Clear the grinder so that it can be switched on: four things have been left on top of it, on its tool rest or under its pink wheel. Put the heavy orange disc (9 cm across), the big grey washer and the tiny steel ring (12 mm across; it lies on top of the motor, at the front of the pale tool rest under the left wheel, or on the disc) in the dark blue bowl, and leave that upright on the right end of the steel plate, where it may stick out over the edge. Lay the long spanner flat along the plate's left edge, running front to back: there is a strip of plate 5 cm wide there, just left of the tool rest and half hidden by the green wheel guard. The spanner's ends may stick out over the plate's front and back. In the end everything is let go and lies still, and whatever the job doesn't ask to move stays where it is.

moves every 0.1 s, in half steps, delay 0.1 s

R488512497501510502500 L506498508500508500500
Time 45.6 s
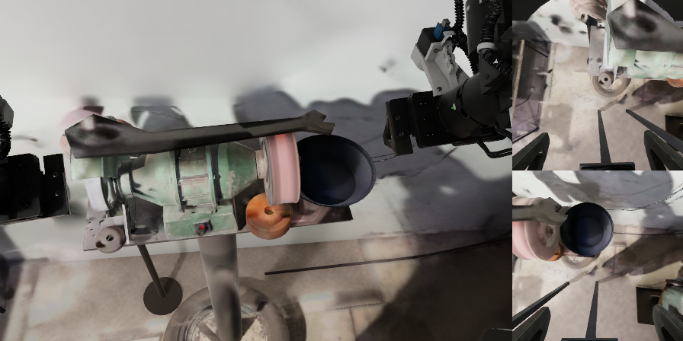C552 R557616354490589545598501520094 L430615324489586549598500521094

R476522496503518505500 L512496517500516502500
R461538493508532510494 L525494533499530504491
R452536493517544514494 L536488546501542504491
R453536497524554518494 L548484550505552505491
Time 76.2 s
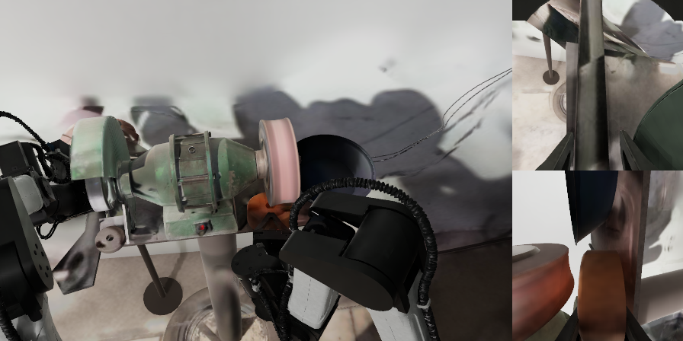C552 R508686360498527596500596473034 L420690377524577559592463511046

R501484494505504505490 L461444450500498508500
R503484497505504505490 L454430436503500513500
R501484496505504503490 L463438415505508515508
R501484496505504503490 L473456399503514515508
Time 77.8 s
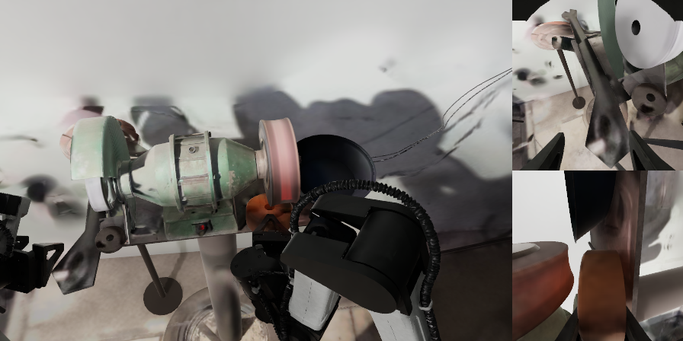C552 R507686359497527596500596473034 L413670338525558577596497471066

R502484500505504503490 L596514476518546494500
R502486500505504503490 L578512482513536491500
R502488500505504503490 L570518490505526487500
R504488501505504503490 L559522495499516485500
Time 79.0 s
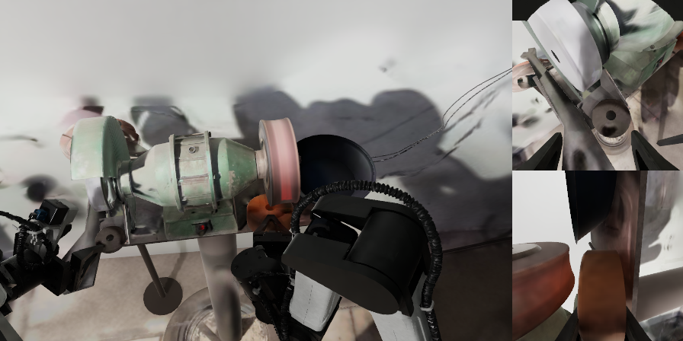C552 R508685359498527596500596473034 L427671343542548577585509448068

R500488502505502505490 L520528484486496482500
R500490502503502505490 L519528482485496484500
R499490504503502505490 L519526480485498484500
R499490504503502505490 L519526480485498484500
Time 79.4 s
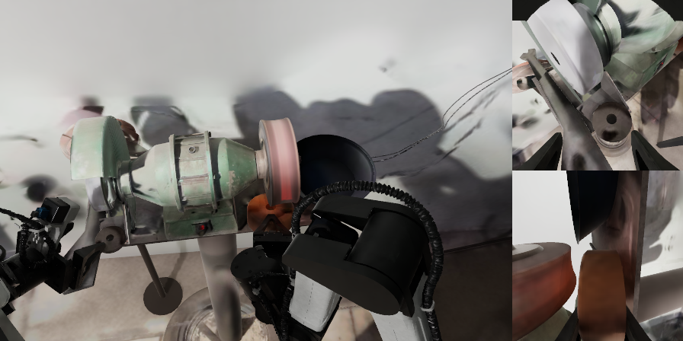C552 R508685359498526596500596474034 L427671344542547578585508449068

R499490504503502505490 L519526480485498484500
R499492504503502505490 L519526480485498484500
R499492504503502505490 L519526480485498484500
R499492504503502505490 L519526480485498484500
R499490504503502505490 L519526480485498484500
R499492504503502505490 L517524479487498487500
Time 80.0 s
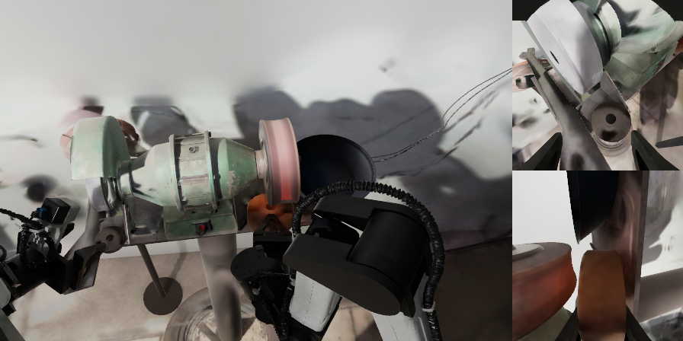C552 R508685359498526596500596474034 L428673343543547577586506449068

R499492504503502505490 L514518483488500489500
R499490504505502505490 L511510488492500492500
R499490504505502505490 L508508492493500494500
R499492504505502505490 L508506492495500495500
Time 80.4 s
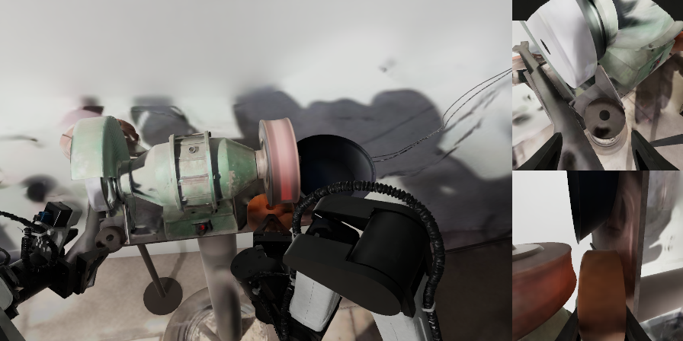C552 R508685359498526596500596474034 L429674342543548576586503449068

R499492504503502505490 L508506492495500495500
R499490504505502505490 L508506492495500495500
R497492503503502505490 L506506493495500495500
R499492504503502505490 L508504494495500495500
R499492504503502505490 L506504493495500495500
R497492503503502505490 L506504493495500495500
R499492504503502505490 L506504493
R499492504503502505490 L506504493
R497490503503502505490 L506504493
R497490503503502505490 L505504495
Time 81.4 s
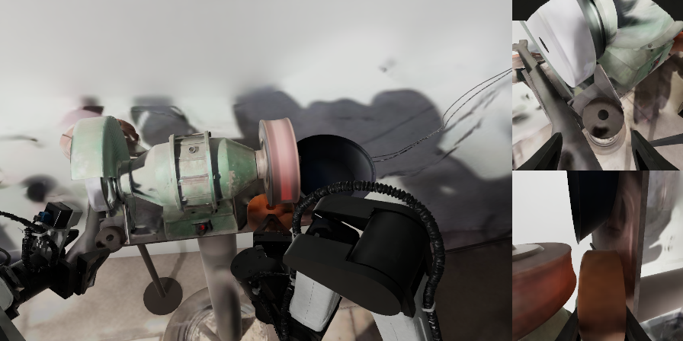C552 R508685359498526596500596474034 L429674342544549576586501449068

R499490504505502505490 L503502497
R497490503505502505490
R497490503505502505490
R497490503505502505490
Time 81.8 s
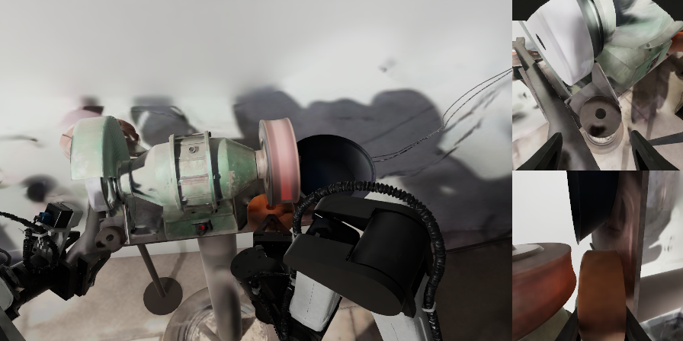C552 R508685359498526596500596474034 L429675341544549575586500449068

R499486498501498504490 L503502503500502500508
R500482490499494504490 L506506508500502500508
R506476475494486501490 L509510513
R507476463488480499490 L509510514
R507482454482474498490 L506510518
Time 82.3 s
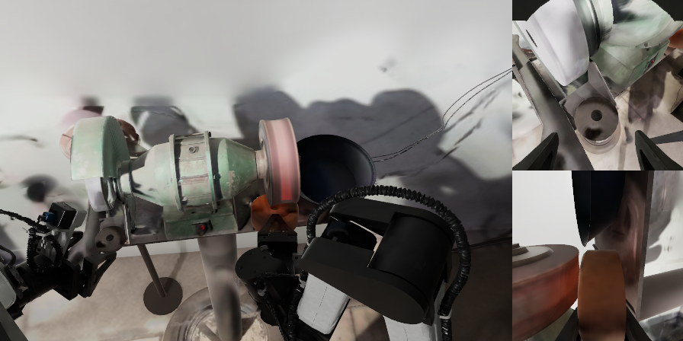C552 R511680356497527596501596473034 L432676341547550573585496448076

R505492452479470495490 L501508523507498506500
R508498450476468496490 L500508525506498508500
R508504448476468496490 L498508526506496510500
R514508452473468494490 L494506527506496510500
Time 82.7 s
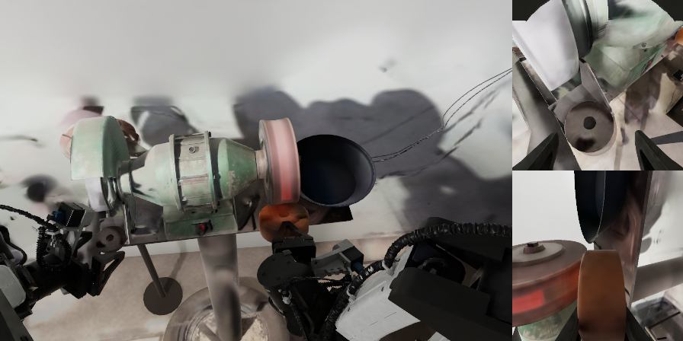C552 R515676349487534593505594466034 L434678343548549573585494447076

R516512457469470491490 L492508527506496510500
R521506474466476488490 L488508524505494512500
R526500488464482487490 L489506522505494512500
R535488500462488485490 L487502520507494512500
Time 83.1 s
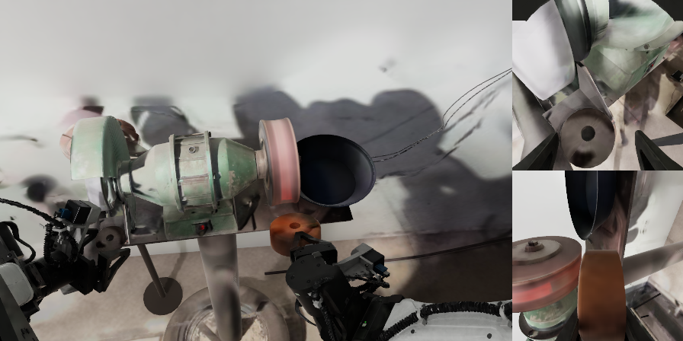C552 R521675342479544587509590457034 L436679345549549573585494447076

R535470508462492485490 L485502519505496512500
R527440515465492492490 L484502517505496512500
R518412521471492501490 L484502515505496512500
R497412522480490508490 L484500515505496512500
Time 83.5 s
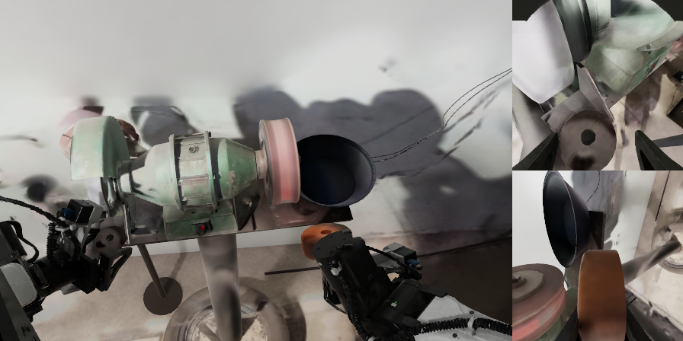C552 R534675341490563577514578439034 L436680346548548573585494448076

R493406529482490508490 L485498513505496512500
R494408535480492508490 L485498513505496512500
R487416536479490509490 L485498513505496512500
R487418556484494508490 L485498513505496512500
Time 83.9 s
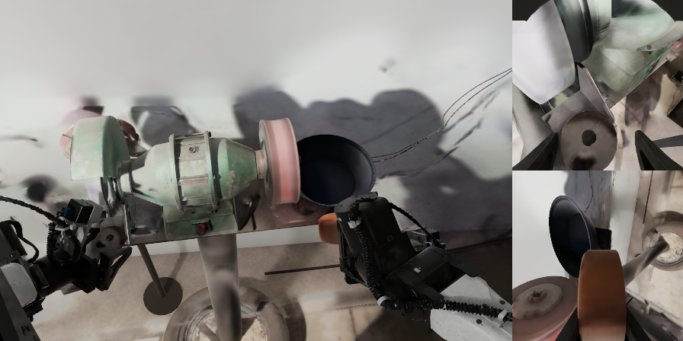C552 R541665344494570571510571431034 L436680346548548573585494448076

R481424572483494510490 L487498513505496512500
R473434570485492511490 L487498513505496512500
R468440585489490514490 L487498509504498509500
R463446594492490515490 L488500507504498507500
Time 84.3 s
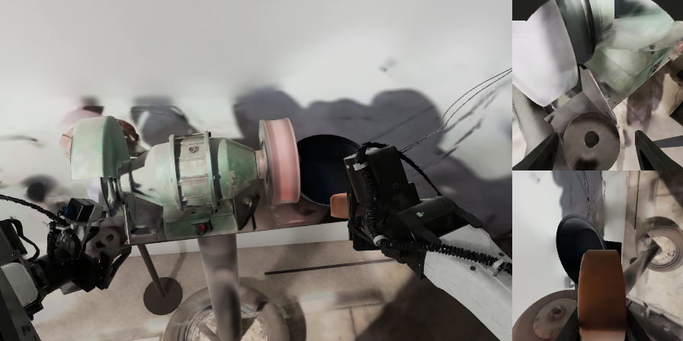C552 R545657352501576565506565424034 L436680346547549574585496448076

R460456589494488515490 L488500507504498507500
R457466595499486514490 L490500508504498507500
R451472601502486517490 L490498508504498507500
R449472595504484517490 L490498508504498507500
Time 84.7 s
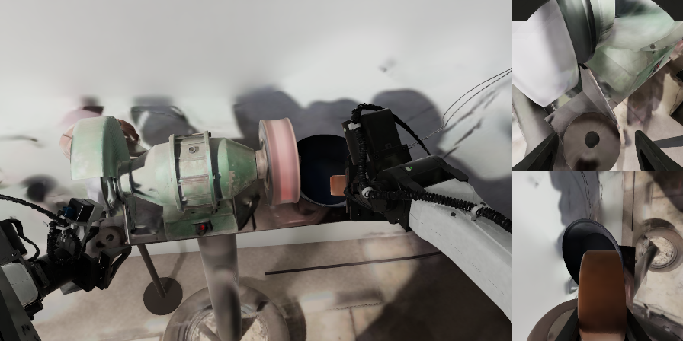C552 R545657361504580560505559420034 L436680347547549574585496448076

R446472604508484518490 L490498506504498507500
R446468604512484519490 L490498506503498507500
R450464597512486519490 L490498506503498507500
R454466592514486520490 L490498506503498507500
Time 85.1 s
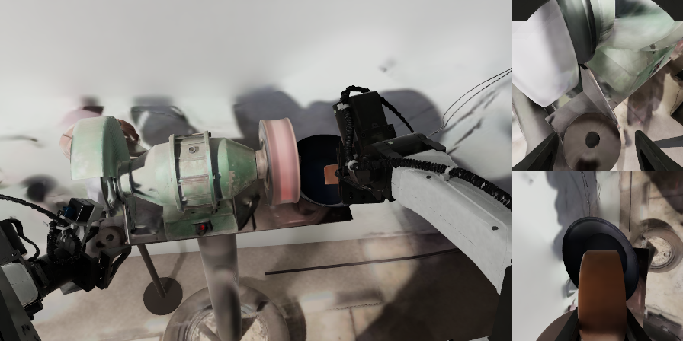C552 R543659369504581558505558418034 L436680347547549574585496448076

R455466584512486519490 L490498506503498507500
R456466572510484517490 L490498506503498507500
R457470568510484517490 L490498506503498507500
R458472564510484519490 L492498506505498505500
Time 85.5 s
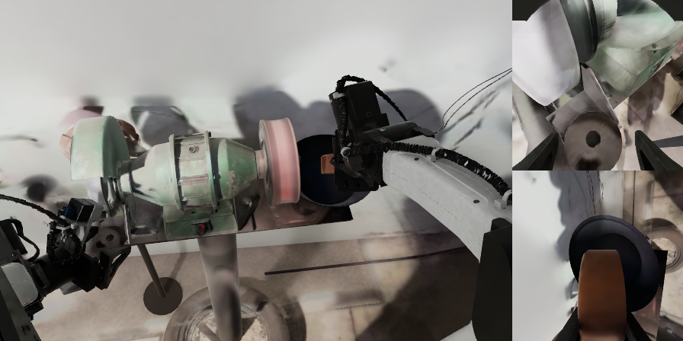C552 R542660375504581559505559419034 L435680347547549574586496448076

R458472564510484519490 L492496506505498505500
R460472566510486519490 L492496506505498505500
R458468564512486519490 L493496504
R458466564512484519490 L493496504
